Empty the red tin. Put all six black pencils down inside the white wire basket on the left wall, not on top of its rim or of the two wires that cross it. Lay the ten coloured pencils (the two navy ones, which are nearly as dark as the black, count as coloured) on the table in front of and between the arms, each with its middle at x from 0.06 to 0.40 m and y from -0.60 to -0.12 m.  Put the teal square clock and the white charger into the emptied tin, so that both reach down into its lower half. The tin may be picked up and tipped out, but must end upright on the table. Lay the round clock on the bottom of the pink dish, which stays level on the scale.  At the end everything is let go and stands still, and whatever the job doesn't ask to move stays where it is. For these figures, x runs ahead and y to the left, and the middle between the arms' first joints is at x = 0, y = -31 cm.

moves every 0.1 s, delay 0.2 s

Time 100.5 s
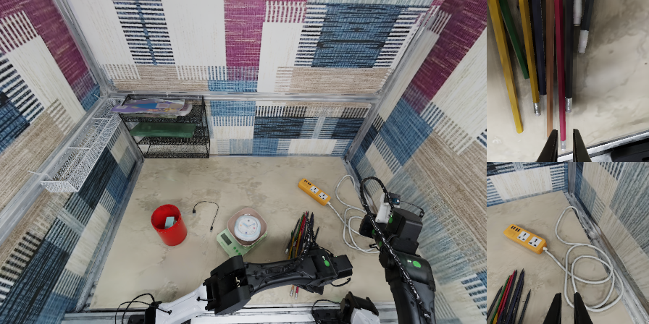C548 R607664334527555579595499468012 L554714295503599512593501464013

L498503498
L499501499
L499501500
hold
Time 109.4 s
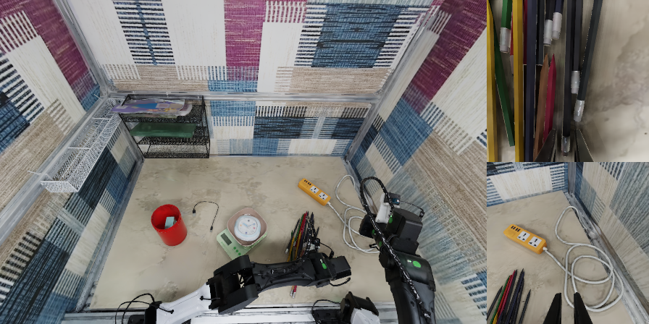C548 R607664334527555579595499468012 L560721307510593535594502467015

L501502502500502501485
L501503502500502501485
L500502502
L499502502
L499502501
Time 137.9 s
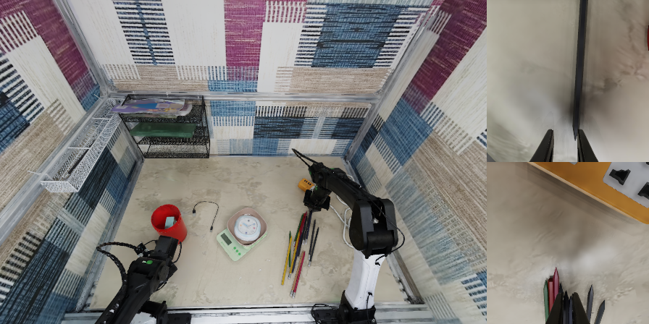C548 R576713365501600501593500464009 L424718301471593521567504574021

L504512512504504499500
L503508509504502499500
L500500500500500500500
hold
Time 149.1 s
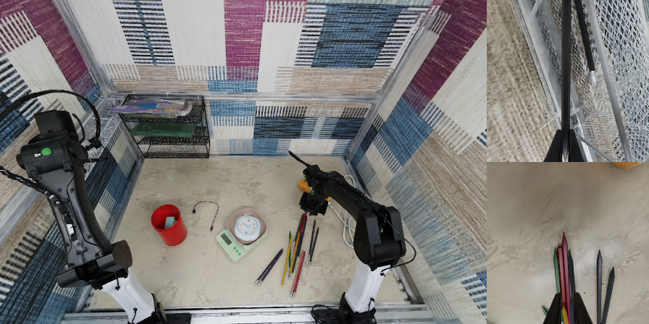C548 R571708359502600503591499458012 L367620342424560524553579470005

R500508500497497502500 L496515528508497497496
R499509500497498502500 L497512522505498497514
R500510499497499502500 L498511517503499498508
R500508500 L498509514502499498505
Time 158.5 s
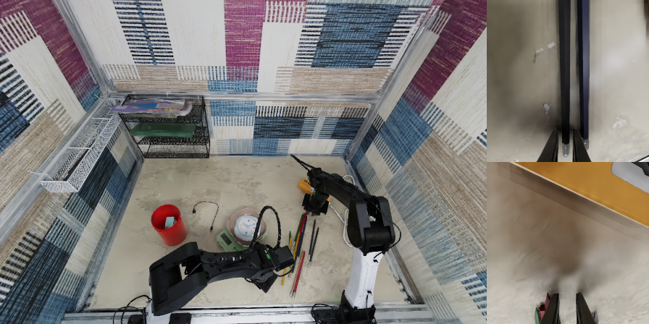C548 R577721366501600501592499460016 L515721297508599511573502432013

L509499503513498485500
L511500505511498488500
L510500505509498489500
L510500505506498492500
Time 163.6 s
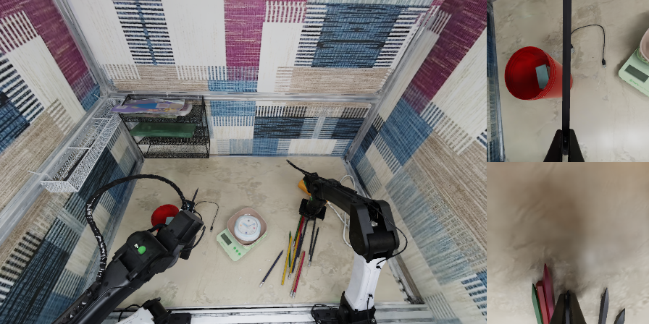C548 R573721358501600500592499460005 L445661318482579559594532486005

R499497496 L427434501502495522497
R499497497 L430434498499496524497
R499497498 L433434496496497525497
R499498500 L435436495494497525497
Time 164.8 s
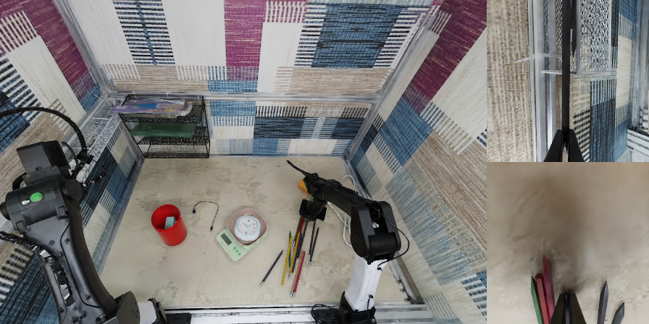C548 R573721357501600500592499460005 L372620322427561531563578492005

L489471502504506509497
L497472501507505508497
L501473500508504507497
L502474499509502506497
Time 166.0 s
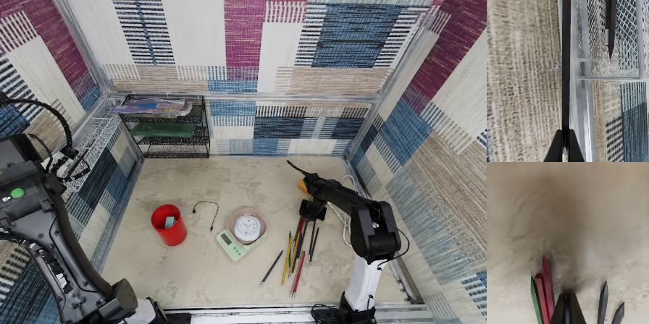C548 R573721357501600500592499460005 L367612322424554537555583492005

L500504501
L500503501
L499503501
L499503500
L499503500
L499503501
L500503501
L500503501
L499503500
L499503500
L499503500
L499503501
L500503500
L500502500
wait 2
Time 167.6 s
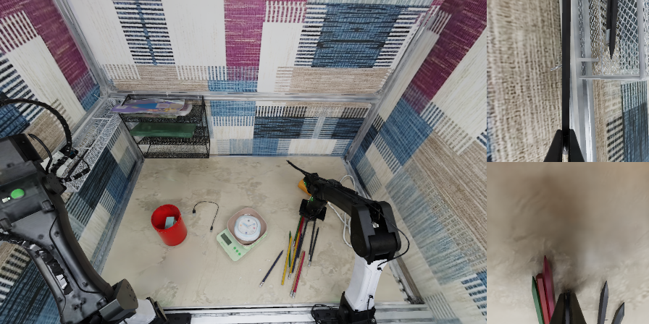C548 R572720357501600500592499460005 L367613323424554537555583491005

R502500502 L500502499493500501496
R504500503 L500502499485500502496
R506500505 L499501499477500504496
R508501504 L500500497472501506496
R508501504 L501507505475500505496
R510502503 L501512514480500504496
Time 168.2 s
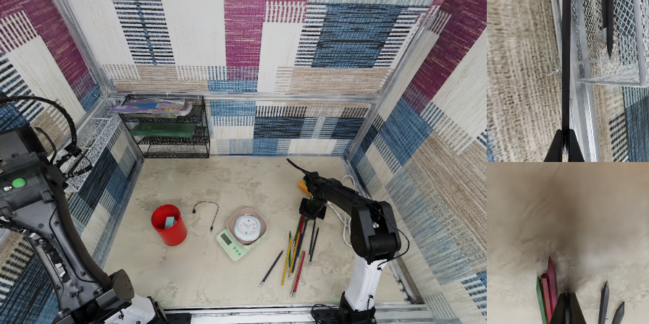C548 R572719359500600502592500460005 L367613326423557528552582477005

R509500501 L500516525489499501496
R508499499497500500496 L497517532496498499496
R506498497496499500496 L496513533503496498496
R506496496496499500496 L497510533508496498496
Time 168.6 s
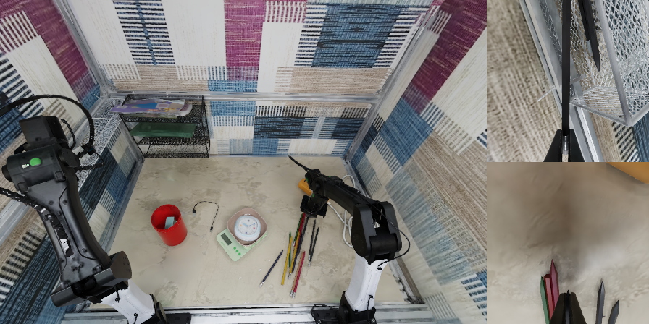C548 R573717360500600503591501460005 L367618335423560522552578466005

R505495496496500500496 L498508529509496498496
R505495496496500501496 L499506528510497498496
R505494496496500501496 L498505525510498499497
R505493496496500501496 L498505523509499499497
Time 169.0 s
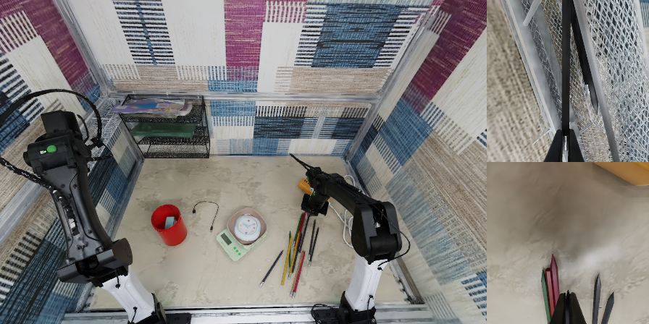C548 R574714360501600501592500460005 L366623344425562523555578472005

R505497496496500501496 L499502515507499499514
R504500496497500501496 L500499509505500500508
R504503496497500500496 L500498507504501500505
R504504496 L501499506
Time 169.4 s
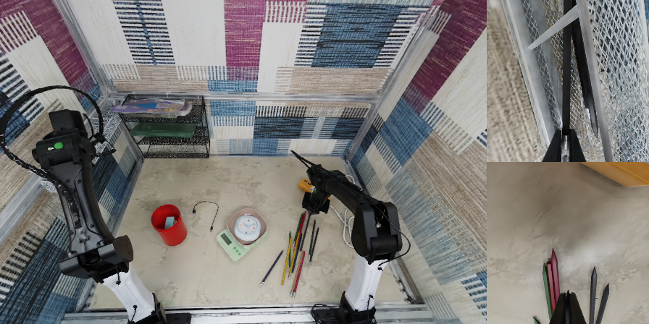C548 R574711360500600500592499460005 L365625349424561525557579478014

R504504497 L501498505
R504504498 L502497504
R503504499 L502498503
R489504486499503502496 L507485498508501503500
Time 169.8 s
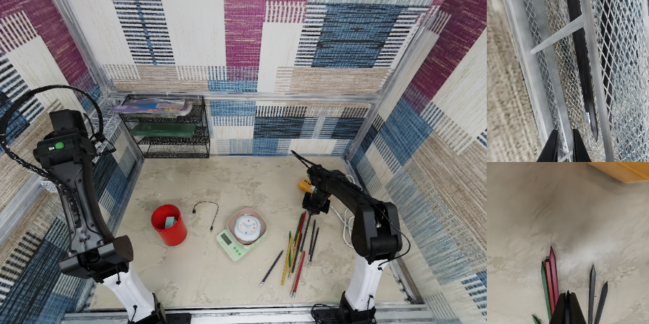C548 R574711360500600499592499460005 L365625350425560526556580478013

R474504474500505503496 L512472492515501506500
R457503457501510504496 L537467479519501504500
R442496451505513505496 L558464469522500501500
R436492452508516506496 L569472464522500496500
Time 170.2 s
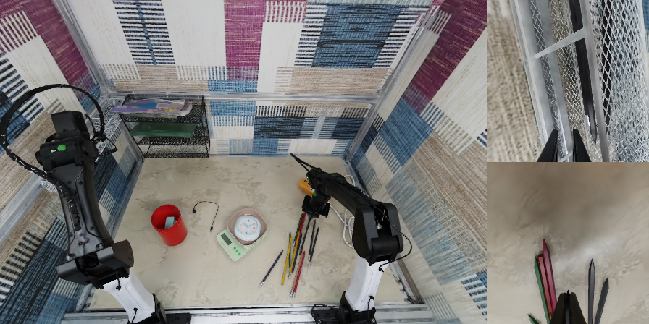C548 R568714349499600495590498457005 L372622348425557533555582484013

R437494454508520506496 L568485462520498492500
R439497454507522507496 L557513463512498486500
R440500453506523507496 L549534467506500483500
R444499455506523507496 L544546470503501481500
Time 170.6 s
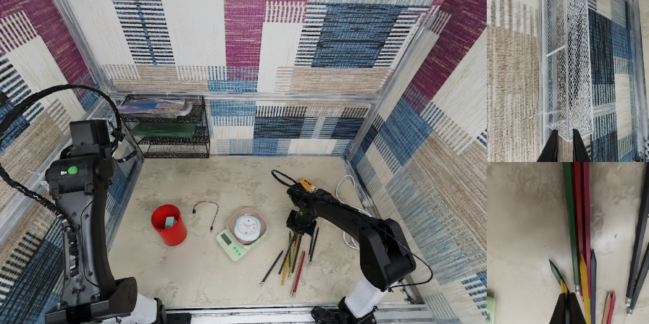C548 R547712332495600501585505448005 L397618339432554550562579498013

R448499459506523506496 L546548472503503480500
R460505470506521505496 L548544474505505478500
R472513478506519502496 L549542475506506478500
R488519491507515500496 L548542475505506478500
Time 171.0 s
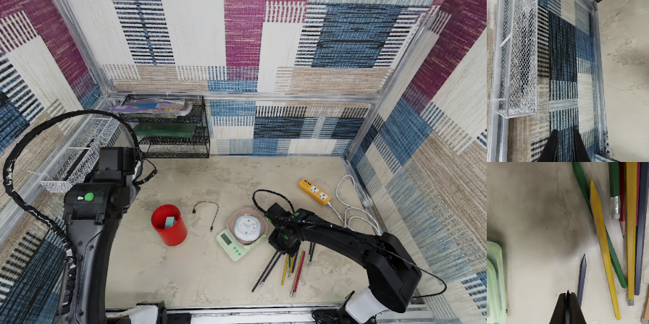C548 R530713317490599505577511437005 L413634331448565555575565494013

R496521499507511499496 L549542478505506478500
R500520505506508498496 L549541479504507479500
R501519506505505498496 L548540479503507480500
R501514504504503498496 L548539477500507482500
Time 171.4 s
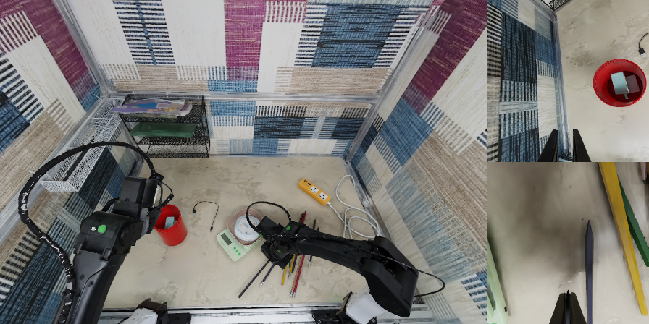C548 R528717315490599508571513431005 L427647324466572560585551487013

R502510502503502498496 L547539476499507484500
R502507501503501498514 L545539475496507486500
R503507500502501498512 L543540474494507487500
R504507499502501497509 L541539473492508489500
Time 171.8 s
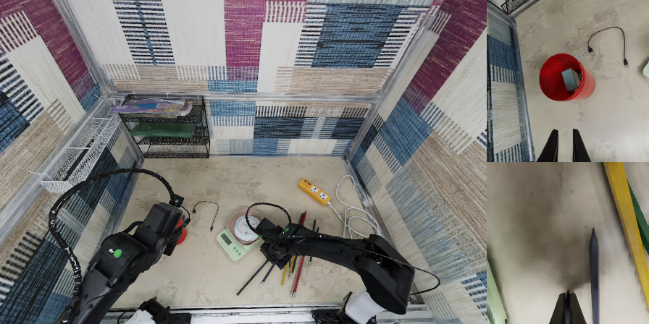C548 R527718316490599510570514430007 L445661316487578562589536473013

R504507499502501497500 L542540472491509490500
R504506499501501497500 L542540470490510492500
R502504500 L542540469489511493500
R502481501 L542540470488511493500
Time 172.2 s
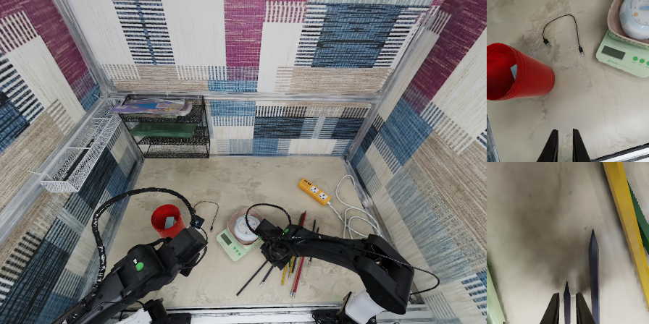C548 R527720316492599511570514430016 L460675306503584554587525457013

R502460500 L543540470487511494500
R521442505507497496500 L545541470487513495500
R540430511513494493500 L547541469487514494500
R566435513518491486500 L546542471488513494500
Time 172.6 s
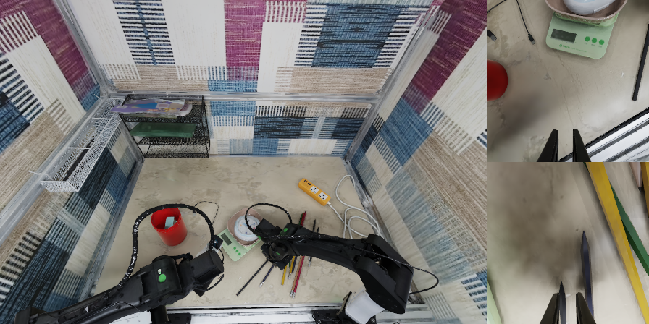C548 R528714316494599512570513430016 L474689296515590541579514441013

R581444515519490480500 L546541473489511494500
R587451516521488477506 L541538480493507495506
R590457515520487475506 L536536486496504495506
R590458514520486474506 L527527492499501496506
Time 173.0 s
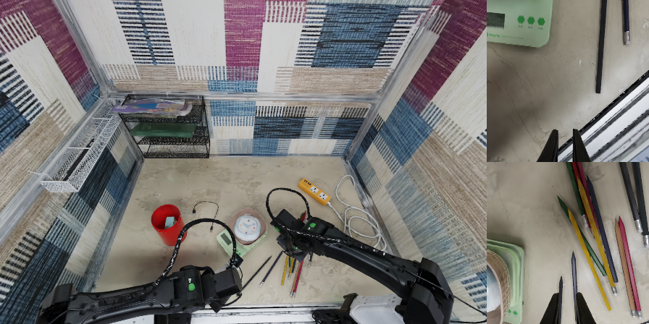C548 R547695322502594533575520438018 L487704286521594527571504429014

R587456516521485473500 L521519496500500496500
R582456516521484473500 L513509499501499497500
R577455517521483474500 L506504501
R567457519520483476500 L500502502
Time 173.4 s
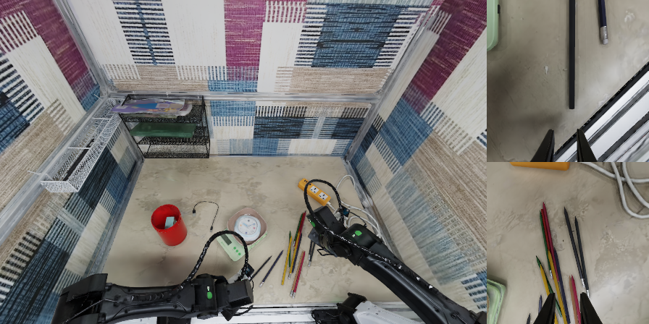C548 R576683326518583553583515447024 L494712284526593525570500428020

R557458521519482478500 L497503502
R541462521516480481505 L495503501501500503500
R532463522516479484505 L494504501501500504500
R519468522514480487500 L494503501501500504500
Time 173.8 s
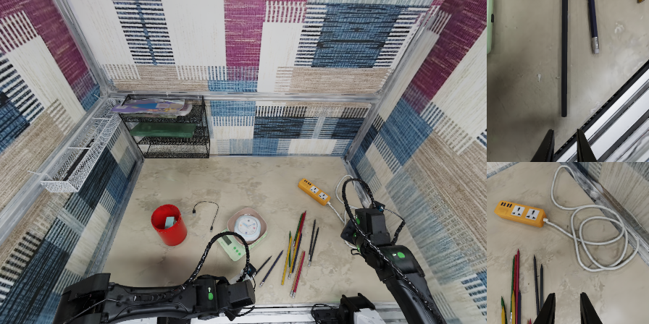C548 R601673328532568566587505452026 L496711284528593525570498429020

R511471520513482490500 L494503501501500503500
R499475517512484493500 L494502501
R494478514510487495500 L495501501
R493482510508490497500 L496500501
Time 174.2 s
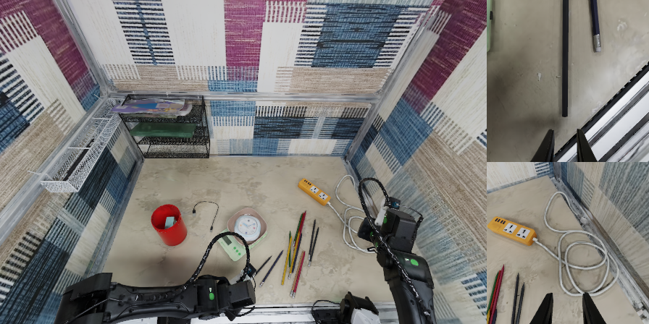C548 R609668331532561573592499461028 L495712284527593525570499429020

R495484508508493498500 L498499501
R496484507508495498500
R497485506507496498500
R498488505506497499500
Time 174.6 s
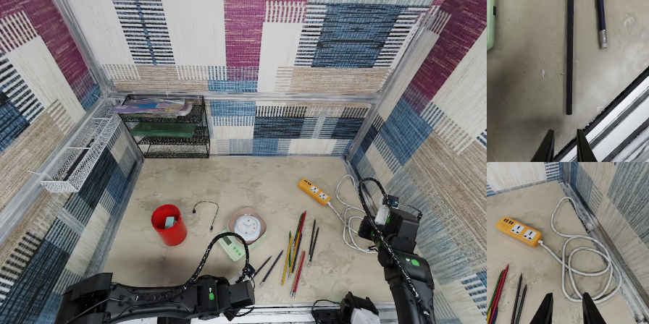C548 R608667332528559575594499466028 L494713284525593526570501429020

R498492504504498500500
R499494502
R499497500
R500498499
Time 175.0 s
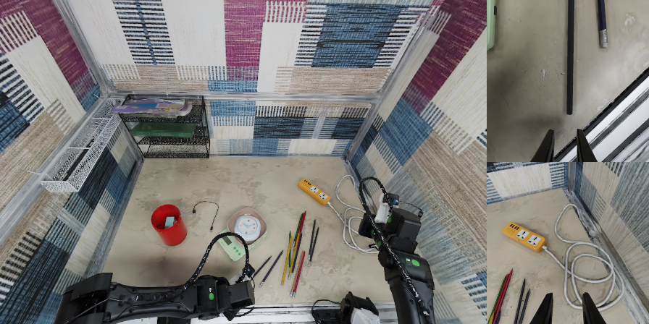C548 R607665334526556579595500468028 L494712284525593526570501429020

hold
hold
hold
L509507506
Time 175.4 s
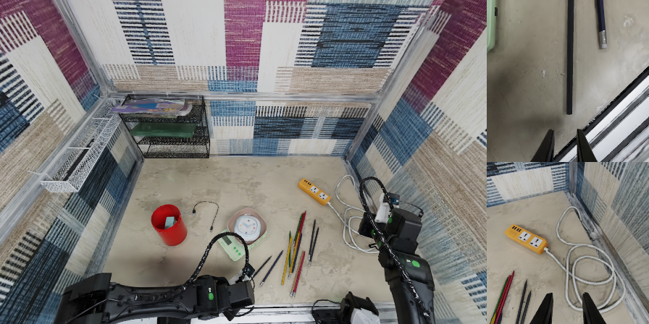C548 R607664334526555579595500469028 L495713285525593526570501429020

L518514513
L522518514
L523516513500500499500
L522509508500500496500
L520506505500500495500
L517505504500500495500
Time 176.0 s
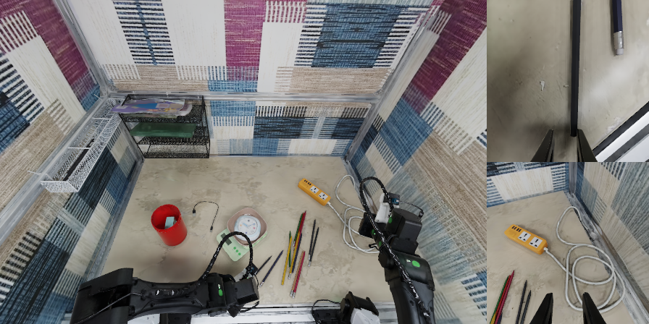C548 R607664334526555579595500469028 L496719287520594526570504429020

L513505503499500496500
L510505502499500497500
L507504502
L505504501
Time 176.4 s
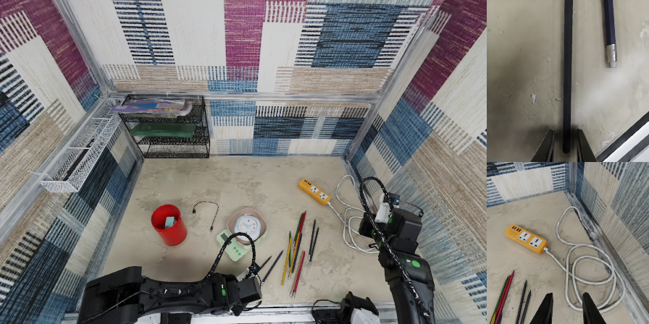C548 R607665334526555579595500469028 L499720288523593527571503429020

L504504500
L503505500498501499481
L503505500498501499481
L503504499498500500494
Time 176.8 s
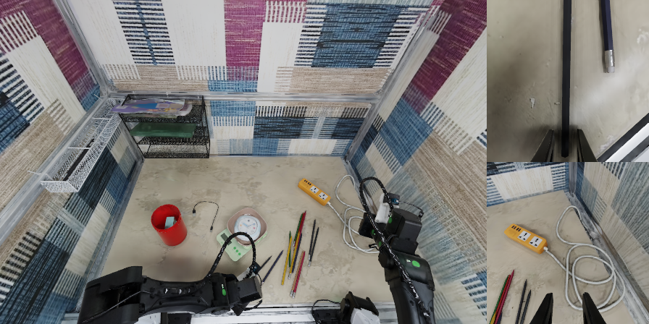C548 R607665334526555579595500469028 L500720289525593527571502429006

L501504498
L500504498
L500504498
L499503498
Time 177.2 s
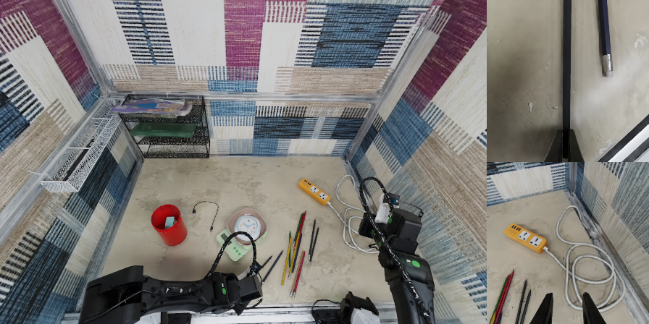C548 R607665334526555579595500469028 L501720289526593527571501429005

L499503498
L499503498
L499503498
L499503498
L499503498
L499503498
L499503498
L499503498
L499503498
L498486497498500502497
L497469496497500504497
L485450501498497505497
L474436507501493504497
L454434518507488504497
L437440525511484507497
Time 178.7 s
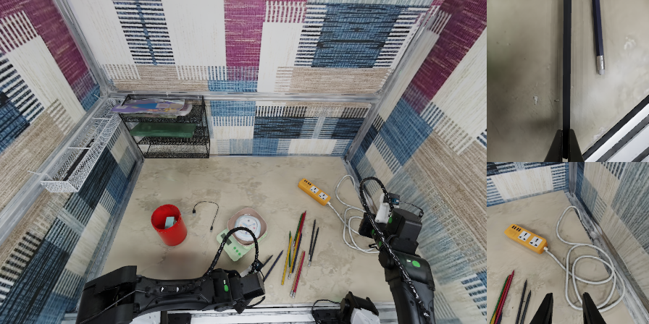C548 R607665334526555579595500469028 L500710289524594526571501430005

L427445531514481509497
L424445533515480510497
L426442534516480509497
L426441534517481509497
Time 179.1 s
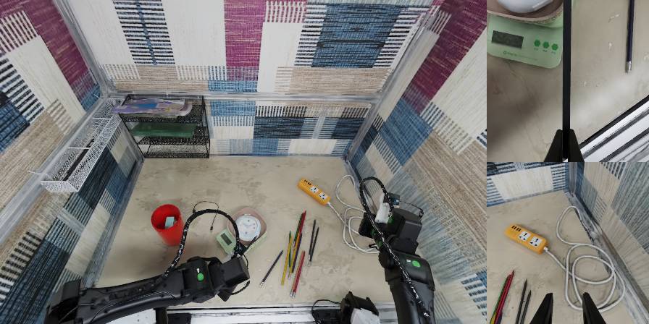C548 R607665334526555579595500469028 L483693298516591538582510444005

L426441532517482510497
L426441530517484511497
L427440527515485512497
L428439524513487514497
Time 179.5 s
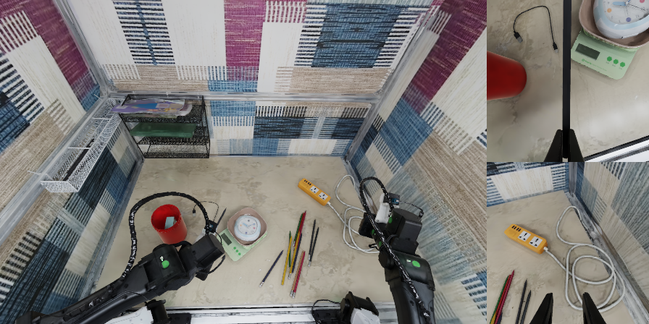C548 R607665334526555579595500469028 L462676310501584554592520466005

L428438518511489516497
L430439514508490518497
L431439509505492520497
L432440506502493522497
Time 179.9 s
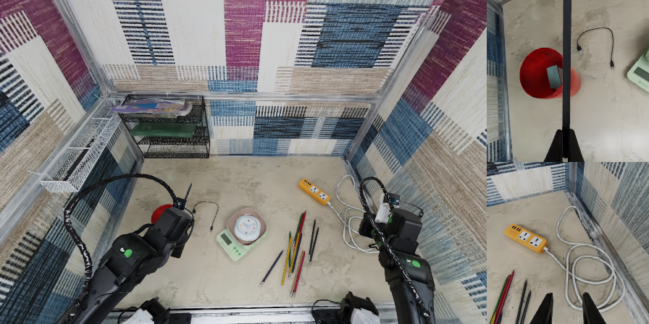C548 R607665334526555579595500469028 L440658318481577561594533488005

L433441502498494524497
L435442499495495525497
L436441496493495526497
L436441494492495526497
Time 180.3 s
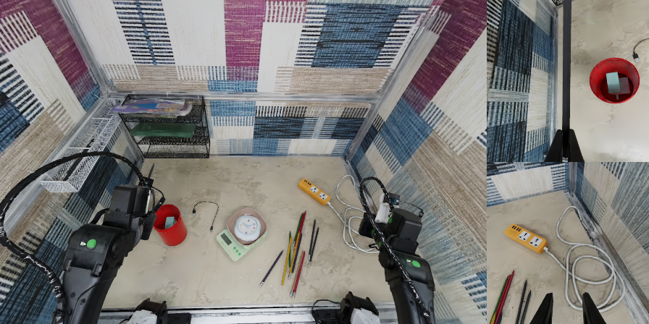C548 R607665334526555579595500469028 L417639322458570558586551501005

L435442493491495526497
L434442493491495526497
L435454495490498523497
L437464499489500520497
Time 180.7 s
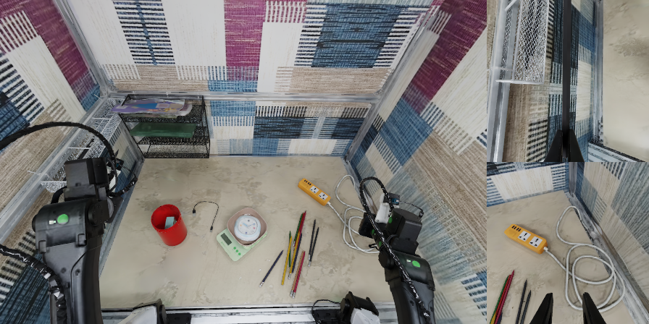C548 R607665334526555579595500469028 L394623322437562546572569504005

L446473503490503516497
L455476508493506513497
L469478509496507510497
L478478507499506509497
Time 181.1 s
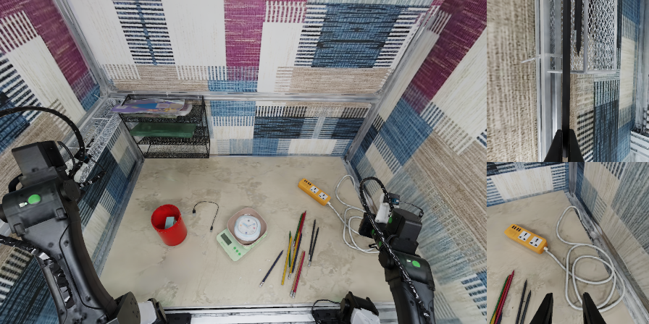C548 R607665334526555579595500469028 L372619321427560533561579493005

L491478506502505507497
L498480504504504506497
L501481502506503505497
L501483501506502504497
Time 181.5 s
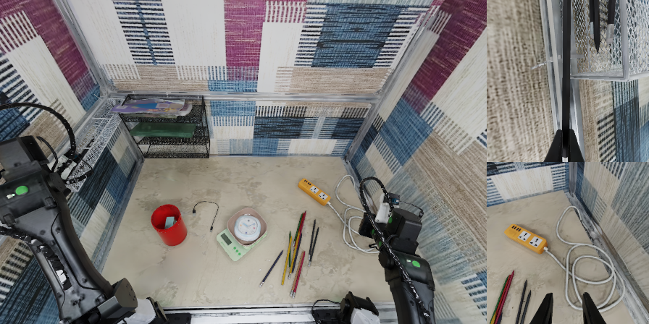C548 R607665334526555579595500469028 L367617323426559533558580487005

L501483501506501504497
L502484500506501504497
L502484500506501503497
L502487499505501503497
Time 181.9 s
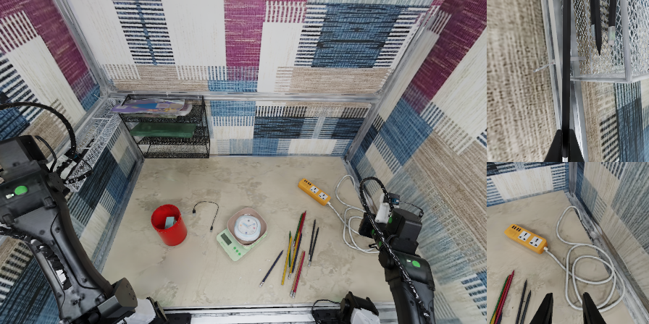C548 R607665334526555579595500469028 L367616323426557534557581488005

L503489498504500502497
L502494498
L501498498
hold
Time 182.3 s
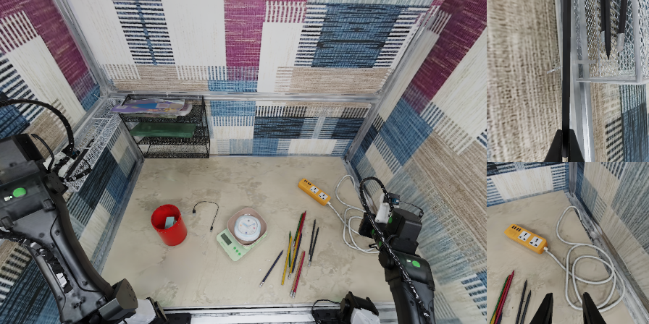C548 R607665334526555579595500469028 L367613323424554537555583491005

hold
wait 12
L500502498492500501497
L500502495484500502497
L499503494476500503497
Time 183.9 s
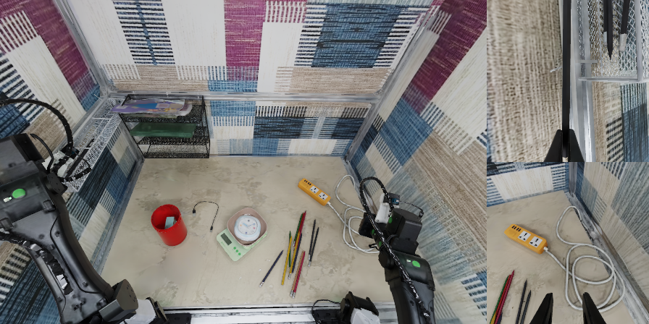C548 R607665334526555579595500469028 L368612323424554536555583490005

L498507494469500503497
L497518510473499501497
L498525525480499498497
L497529536488499497497
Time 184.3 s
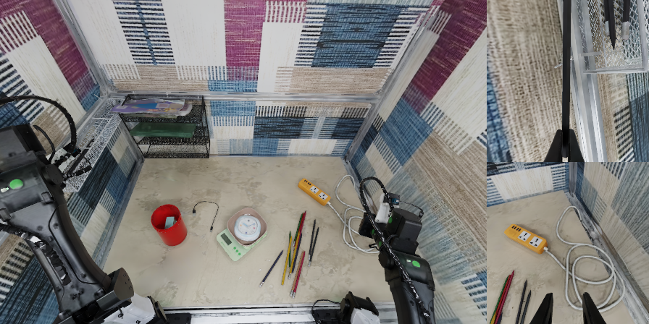C548 R607665334526555579595500469028 L367610324422556528551583477005

L496527540495498496497
L495522539501496497497
L496517539505496497497
L496515536506496498497
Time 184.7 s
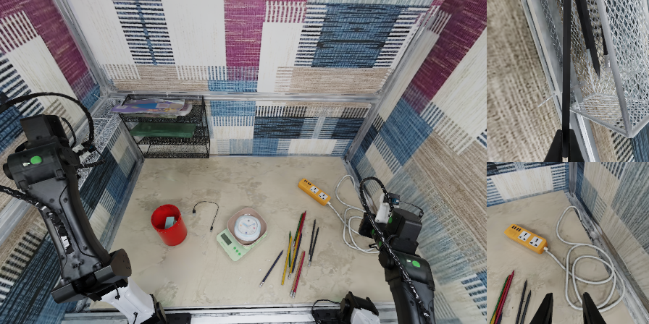C548 R607665334526555579595500469028 L367619336424561524554579471005

L496513534507497498497
L496512530506497499497
L496510527506498499497
L496507520504499500514
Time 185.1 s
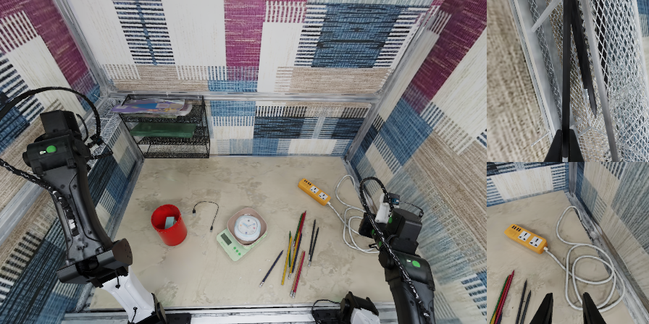C548 R607665334526555579595500469028 L367623346426562526557579477005

L497505514502499500508
L497506510501500500505
L498507509
L498507509
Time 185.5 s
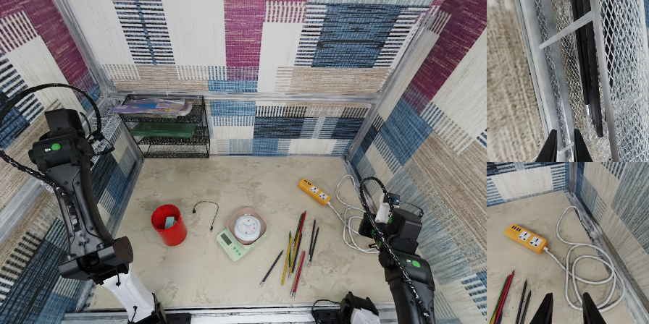C548 R607665334526555579595500469028 L366623349425561528557579481013

L499504507
L499503506
L506490500506500503500
L513476494514501506500
